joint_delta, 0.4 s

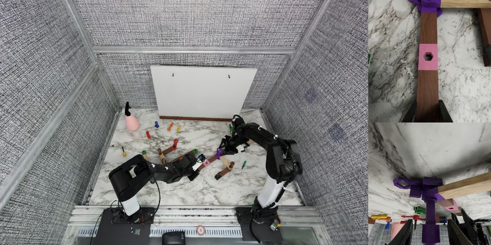R joints 8 106 73 -54 -31 97, 328 -168 70, -2 51 -86, -100 -4 0, 44. L joints -53 100 39 14 2 2, 235 -20 19, 37 -57 -73, -84 -55 0, 26. Camera -124 59 886, 64 0 -77, 0 -100 0

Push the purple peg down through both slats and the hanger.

R499492499500495499501 L503509507492492498474
